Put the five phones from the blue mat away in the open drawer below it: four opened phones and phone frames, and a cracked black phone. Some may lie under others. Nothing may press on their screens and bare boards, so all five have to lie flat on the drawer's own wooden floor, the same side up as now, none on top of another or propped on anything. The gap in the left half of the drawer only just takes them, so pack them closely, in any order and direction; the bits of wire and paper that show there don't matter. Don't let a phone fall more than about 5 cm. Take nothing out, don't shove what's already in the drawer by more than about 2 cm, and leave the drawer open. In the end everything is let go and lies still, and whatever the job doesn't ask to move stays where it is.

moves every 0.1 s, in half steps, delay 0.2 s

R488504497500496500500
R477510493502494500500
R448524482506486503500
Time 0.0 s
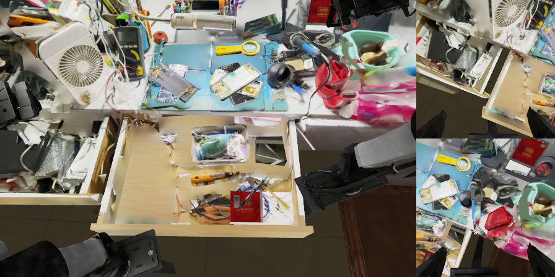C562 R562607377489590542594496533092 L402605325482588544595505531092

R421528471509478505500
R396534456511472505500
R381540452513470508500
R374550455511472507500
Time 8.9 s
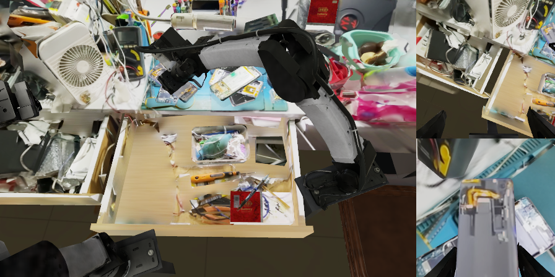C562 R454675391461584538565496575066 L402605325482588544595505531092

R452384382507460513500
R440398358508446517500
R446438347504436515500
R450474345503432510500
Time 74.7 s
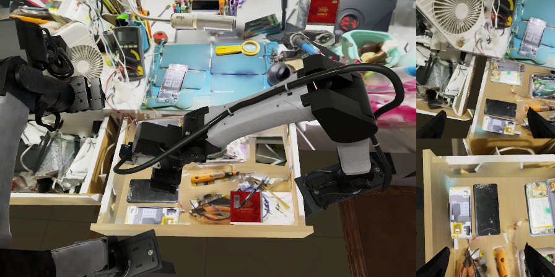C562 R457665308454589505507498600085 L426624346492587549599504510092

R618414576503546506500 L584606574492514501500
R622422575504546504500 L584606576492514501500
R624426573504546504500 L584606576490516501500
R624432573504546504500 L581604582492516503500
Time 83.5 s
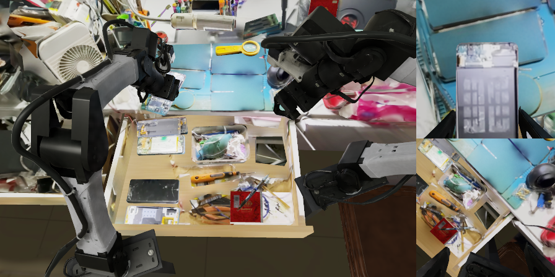C562 R532631340476593529571496570085 L459668380514592537591503458070

L496472401511590493500
L498472401513592491500
L498480399515592492500
L496490397517594492500
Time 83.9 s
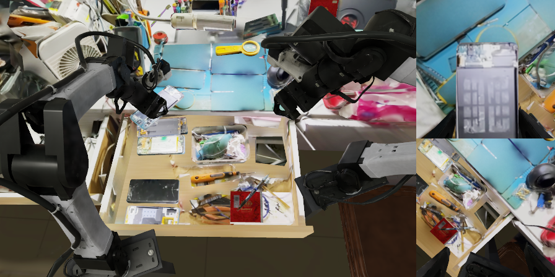C562 R532631340476593529571496570085 L455667362529592525568499427070

L495514391517594490500
L493532388517592490500
L497558405517578490500
L501574424517566490500
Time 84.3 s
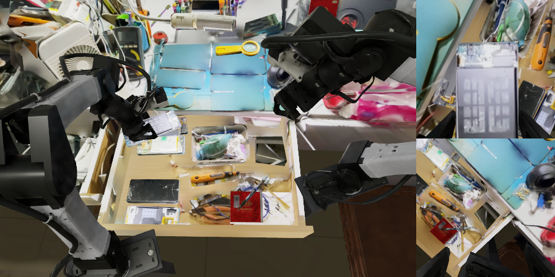C562 R532631340476593529571496570085 L450671343540591510532496405070

L506582452515546492500
L508592469509528493500
L511588475501516492500
L511578477499508492500
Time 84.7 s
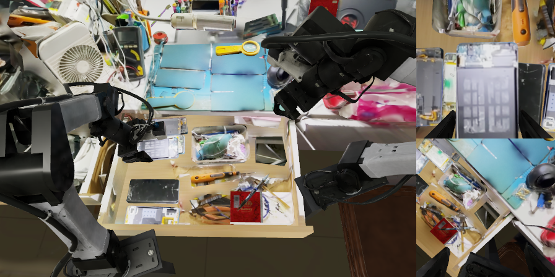C562 R532631340476593529571496570085 L447684332543590503502502400070

L510558481499504492500
L510546481499502494500
L512530483499500494500
L512520485499500494500
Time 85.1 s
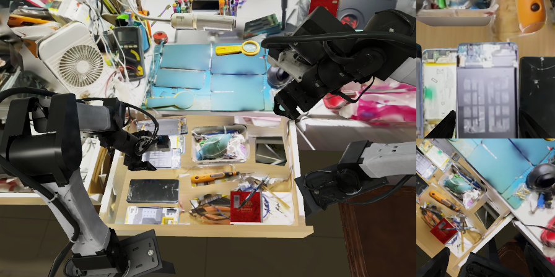C562 R532631340476593529571496570085 L446698331543590501497503400070

L512508483499500494500
L512502485499500494500
L512500485499500494500
L512500485499500494500
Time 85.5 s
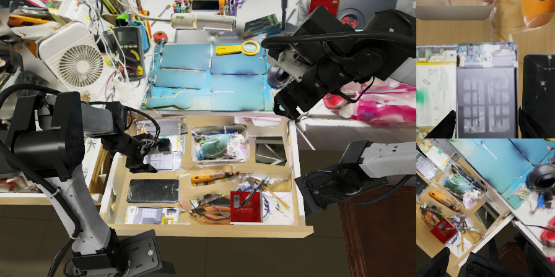C562 R532631340476592529571496570085 L446701331543590501497503400070

L512500485499500494500
L512500485499500494500
L509498489499500494500
L508496497
L506496501
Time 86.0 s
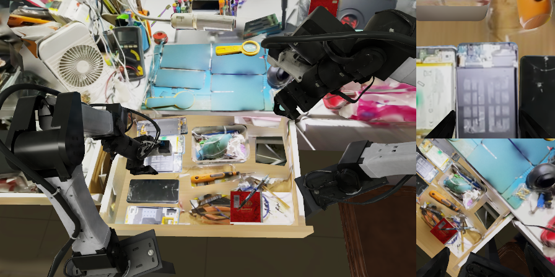C562 R532631340476592529571496570085 L447702329544590500497502400070

L504496500
L502496500
hold
hold
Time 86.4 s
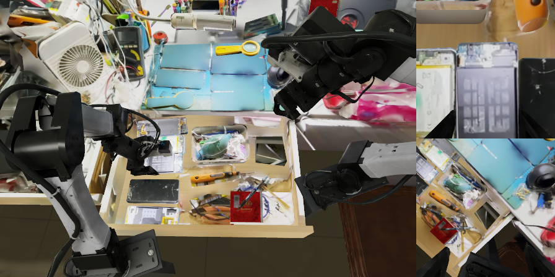C562 R532631340476592529571496570085 L448701329546589500497502400070

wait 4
L502504500
L502510500
L502510500
L502516496
L503520494
L503520492
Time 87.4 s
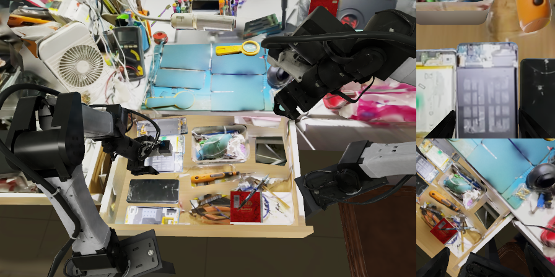C562 R532631340476592529571496570085 L448702330546589502497503400070

L503520494496502500500
L502522496
L502520498
L502518500
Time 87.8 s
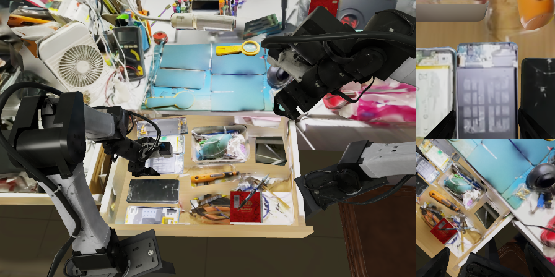C562 R532631340476592529571496570085 L448704329546589501497503400070

L502518502
L502518500
L502520498
L502520500
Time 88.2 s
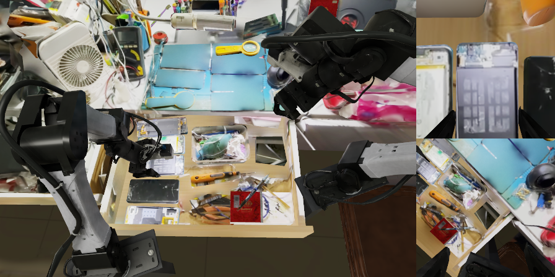C562 R532631340476592529571496570085 L448706329546589501497502400070

L502520498
L500500500500500500500
L500500500
hold
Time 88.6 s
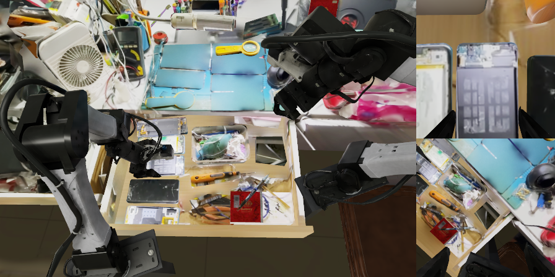C562 R532631340476592529571496570085 L448708329546589501497503400070

hold
L500500502500500500514
L500500502500500500507
hold
hold
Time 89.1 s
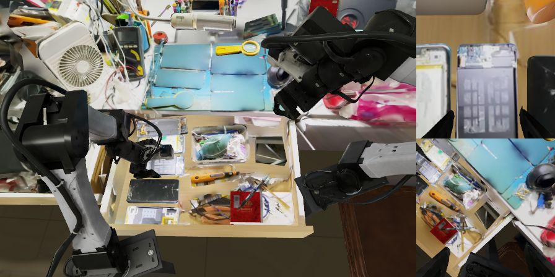C562 R532631340476592529571496570085 L448708329547588501497503400077

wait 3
L497494506
L499486508
L501470510
L500454516
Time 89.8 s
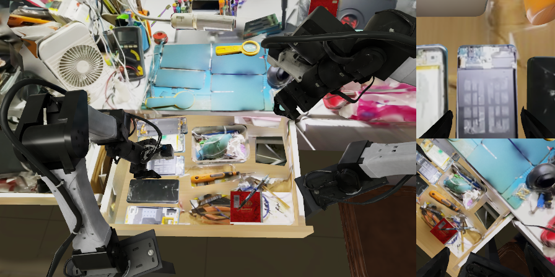C562 R532631340476592529571496570085 L448707329547588501497503400077

L500422520506500503500
L499398524510500503500
L497366528512500503500
L497346526512500503500
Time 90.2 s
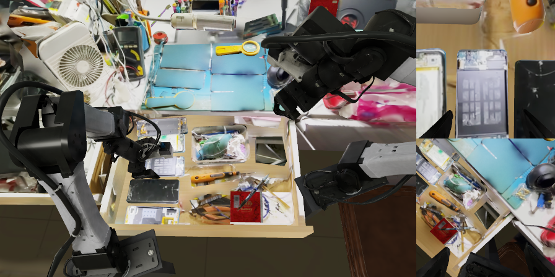C562 R532631340476592529571496570085 L448701328547588497497498400077

L483338522512496503500
L472338519514492504500
L443350507511482505500
L420360499511476507500
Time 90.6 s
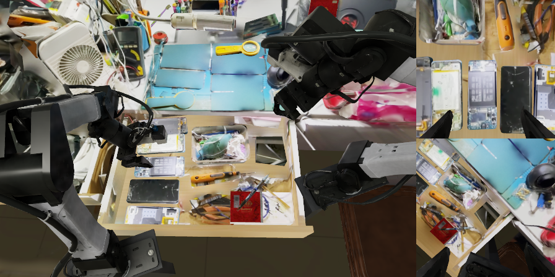C562 R532631340476592529571496570085 L448677328547588497498498400077

L396376490511468509500
L383390482511466511500
L380408478509466513515
L384418476507468513515
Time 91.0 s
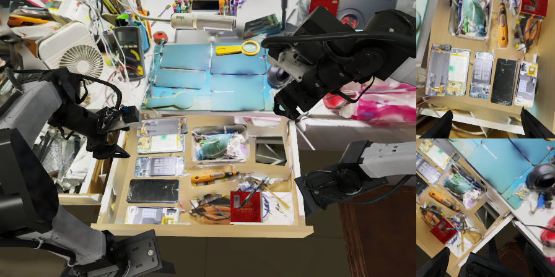C562 R532631340476592529571496570085 L436655326547588505514499401077

L404432479507474513508
L420442482507478511500
L445454486505486511500
L461464489505492509500
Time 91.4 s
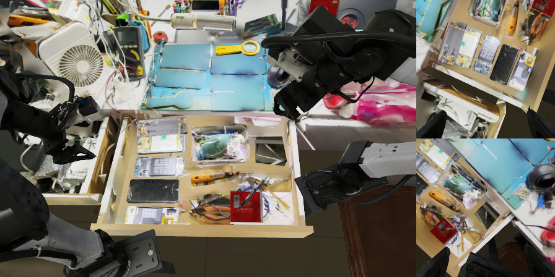C562 R532631340476592529571496570085 L419644323542590514533500406091

L479476493503498508500
L486482496503500506500
L490486497503500506500
L492486497503500506500
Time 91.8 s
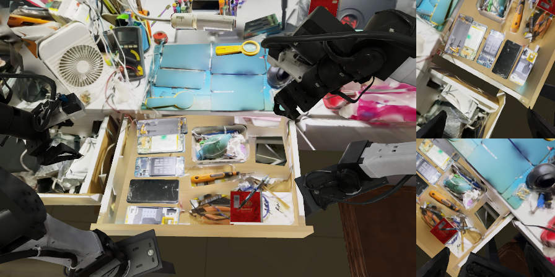C562 R532631340476592529571496570085 L414640322540590517538501408091

L492488497501500506500
L492488497501500506500
L492488497503500506500
L494488497
L494488497
L494488497
L494488497
L494488497
L494488497
L494490499
L496494500
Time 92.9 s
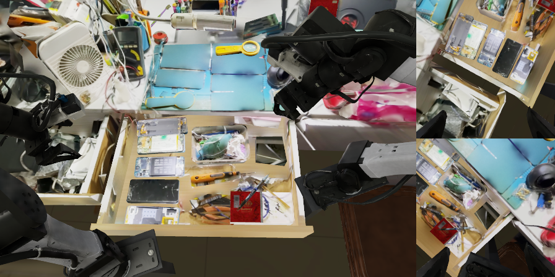C562 R532631340476592529571496570085 L413640322538591518538502407091

L498496500
L498496500
L498496500
L498496500
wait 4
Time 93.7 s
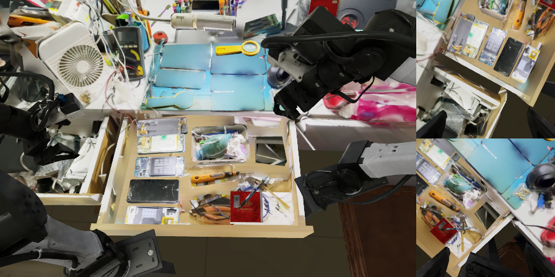C562 R532631340476592529571496570085 L413639322537591519538504407091

hold
hold
hold
hold
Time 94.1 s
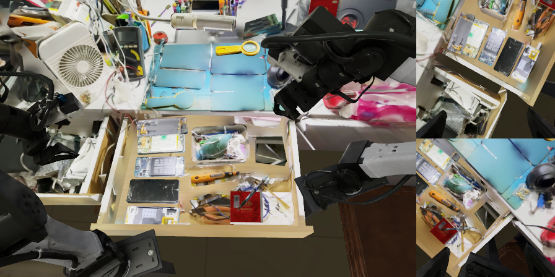C562 R532631340476592529571496570085 L413639322537591519538504407091

hold
hold
hold
hold
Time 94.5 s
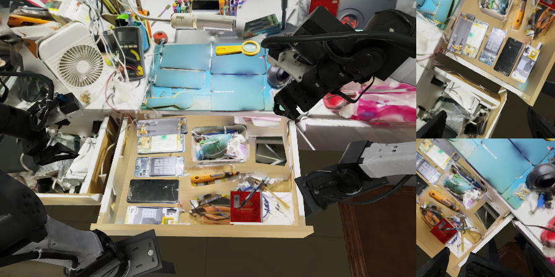C562 R532631340476592529571496570085 L413639322537591519538504407091

hold
hold
hold
hold
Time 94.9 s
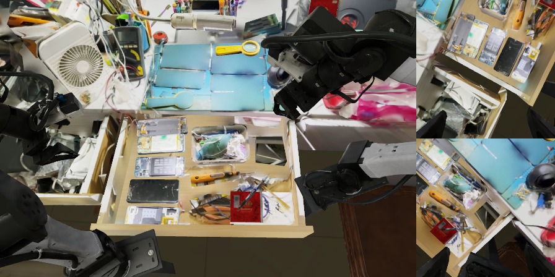C562 R532631340476592529571496570085 L413639322537591519538504407091

done
